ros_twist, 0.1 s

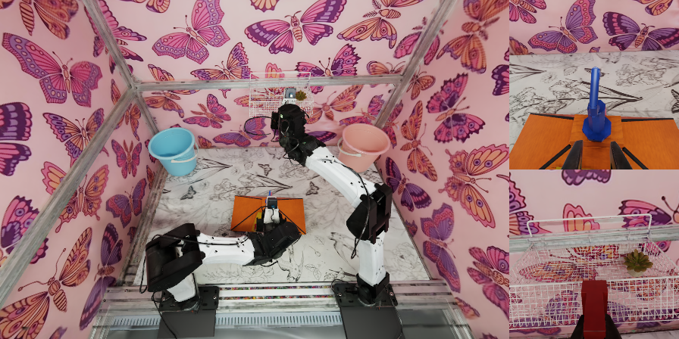R 544 -48 410, 100 -5 -7, -6 -100 -3, 12. L 268 15 167, 97 -1 -26, -2 -100 -2, 20. Camera -118 65 872, 63 0 -78, -2 -100 -2

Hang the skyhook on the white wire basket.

right_twist: {linear: {x: 0.028, y: -0.003, z: 0.001}, angular: {x: 0.01, y: -0.04, z: -0.01}}
right_gripper: {position: 0.000}
left_twist: {linear: {x: 0.000, y: 0.000, z: 0.000}, angular: {x: 0.00, y: 0.00, z: 0.00}}
left_gripper: {position: 0.020}
